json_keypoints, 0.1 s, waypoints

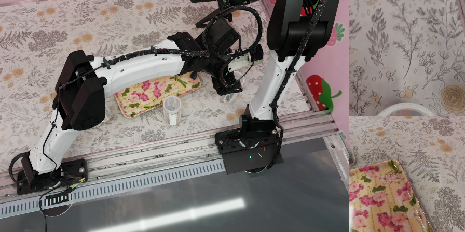R 347 -204 219, 8 93 -35, 100 -9 -1, 95. L 161 -289 122, -6 -69 -72, -100 8 0, 77. Camera -146 -33 710, 35 -8 -93, -20 -98 1
{"right": {"points": [337.7, -316.1, 260.8, 289.7, -199.2, 219.4, 404.1, -209.1, 217.9]}, "left": {"points": [168.3, -205.6, 208.5, 113.2, -284.8, 122.3, 209.5, -293.0, 122.4]}}

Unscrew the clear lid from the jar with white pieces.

{"right": {"points": [337.5, -315.7, 260.7, 289.3, -198.6, 220.0, 403.7, -208.5, 218.3]}, "left": {"points": [169.3, -204.3, 207.3, 113.8, -283.0, 121.3, 209.0, -291.3, 120.5]}}
